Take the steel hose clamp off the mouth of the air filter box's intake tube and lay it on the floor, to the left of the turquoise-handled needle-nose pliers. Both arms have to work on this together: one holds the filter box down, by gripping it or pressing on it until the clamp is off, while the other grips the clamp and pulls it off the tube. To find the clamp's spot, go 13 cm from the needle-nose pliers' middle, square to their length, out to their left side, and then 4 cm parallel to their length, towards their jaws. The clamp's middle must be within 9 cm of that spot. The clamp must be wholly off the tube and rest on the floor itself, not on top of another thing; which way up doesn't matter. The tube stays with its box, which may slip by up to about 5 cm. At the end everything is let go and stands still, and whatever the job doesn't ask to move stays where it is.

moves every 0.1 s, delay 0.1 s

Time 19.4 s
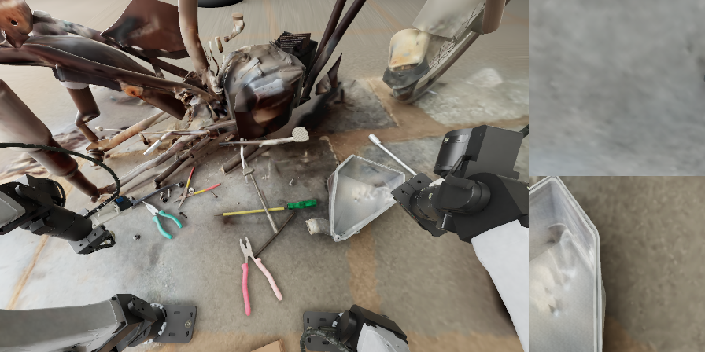C559 R579598293540585534552509415034 L380634282494600501577506437049

L506502494497500497500
L504501496498500498500
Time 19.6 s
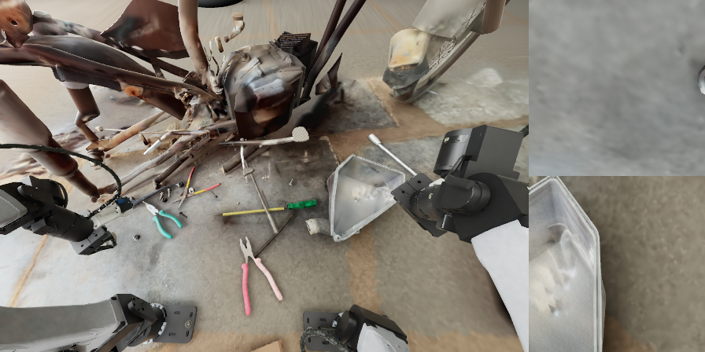C559 R579598293540585534552509415034 L381634281495600499577503437049

L503501497
L502500499
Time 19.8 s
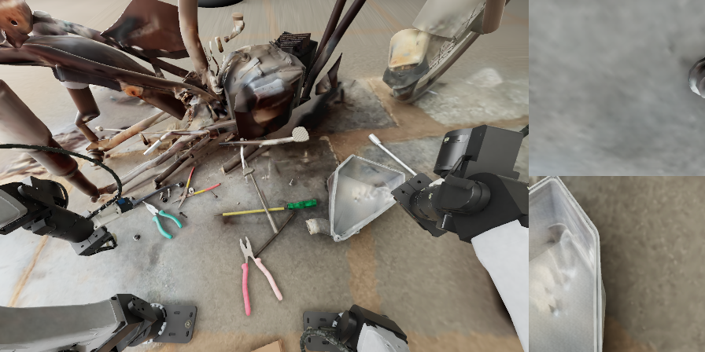C559 R579598293540585534552509415034 L382635281496600498577502436049

hold
hold
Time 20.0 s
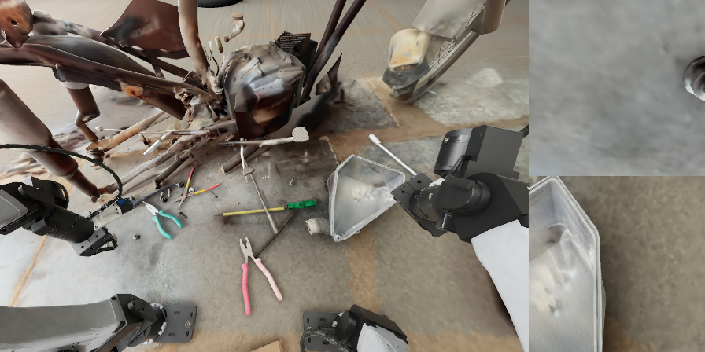C559 R579598293540585534552509415034 L382635280497600498577501436049

hold
hold
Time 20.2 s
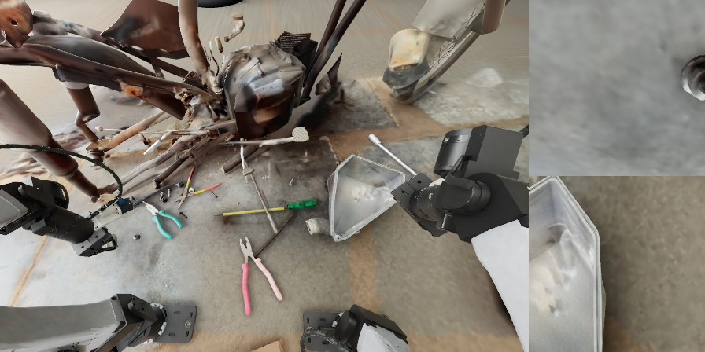C559 R579598293540585534552509415034 L382635280497600498577501436049

L500500501500500500519
L500500501500500500519
